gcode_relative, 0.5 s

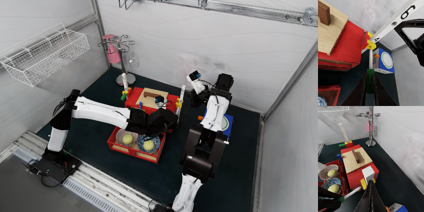R 456 -152 262, 33 85 -42, 94 -35 2, 0. L 355 -138 187, 86 -21 -46, 12 -80 58, 15. Camera -134 -299 817, 61 30 -73, 44 -90 0

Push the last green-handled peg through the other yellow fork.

T1 G91 G1 X-0.9 Y3.9 Z0.5
T2 G91 G1 X0.0 Y0.0 Z0.0 A0.0 B0.0 C0.0 S0.0
